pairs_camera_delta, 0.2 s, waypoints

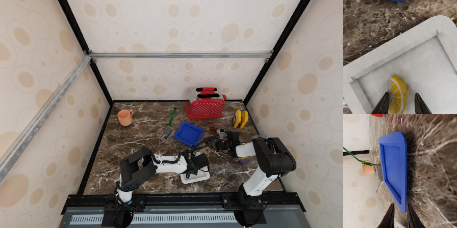R 227 174 936, -73 -9 68, 38 77 51, 18. L 107 308 851, 14 28 95, 95 24 -21, 35. Camera 879, 0 -64 -77

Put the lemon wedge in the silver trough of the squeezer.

R: position x=+0 y=+1 z=+0 rotation rx=+0.0 ry=+0.0 rz=-0.1 grip=+2 | L: position x=-3 y=+2 z=+2 rotation rx=+0.0 ry=-0.2 rz=+0.2 grip=-1
